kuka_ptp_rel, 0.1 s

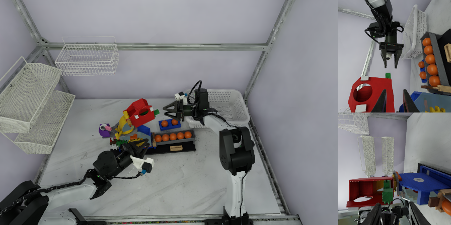R joints 12 121 90 2 -71 59, 470 -45 209, 9 98 -16, 5 -17 -98, 39. L joints -40 76 23 52 6 78, 288 40 213, 69 -72 -2, -17 -14 -98, 22. Camera -120 -41 891, 65 -2 -76, -2 -100 1

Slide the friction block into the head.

R: PTP_REL {A1 0.00, A2 0.06, A3 0.03, A4 -0.06, A5 0.02, A6 0.01}
R: GRIP(40.1)
L: GRIP(20.9)
